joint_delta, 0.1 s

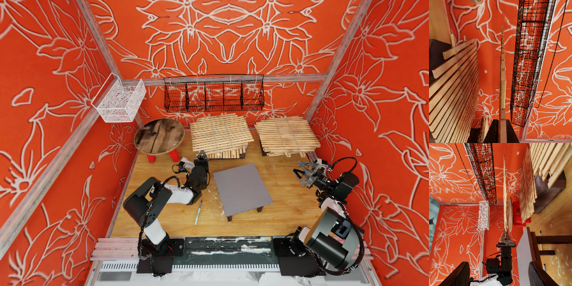R joints -41 67 23 39 -87 85, 276 -322 230, 70 71 0, 0 0 -100, 59. L joints -40 96 34 62 -39 -90, 391 120 202, 100 0 1, -1 2 100, 6. Camera -159 35 909, 66 2 -75, 0 -100 -3

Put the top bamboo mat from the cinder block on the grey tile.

R500500500500500500499 L576432420502748512494
